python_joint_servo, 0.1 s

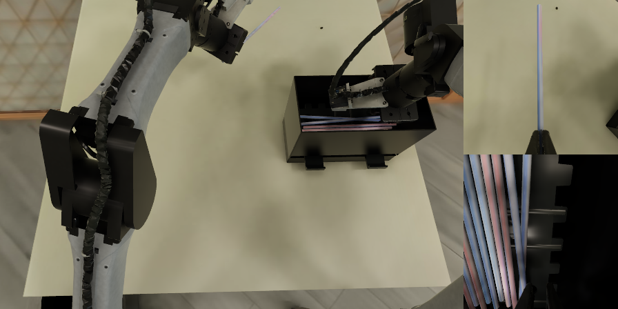R joints -5 111 88 -54 -3 -96, 418 -260 102, 24 3 -97, 97 2 24, 13. L joints -17 138 128 -45 22 17, 558 0 130, 41 -51 -76, -68 -72 12, 5. Camera 101 44 654, 38 -4 -92, -5 -100 2
right.servo_j([-0.090, 1.931, 1.540, -0.943, -0.049, -1.679])
right.gripper.move(0.013)
left.servo_j([-0.289, 2.410, 2.231, -0.777, 0.376, 0.302])
left.gripper.move(0.005)

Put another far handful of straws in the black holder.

right.servo_j([-0.090, 1.934, 1.745, -1.150, -0.048, -1.674])
right.gripper.move(0.014)
left.servo_j([-0.206, 2.210, 2.094, -0.983, 0.592, 0.456])
left.gripper.move(0.002)
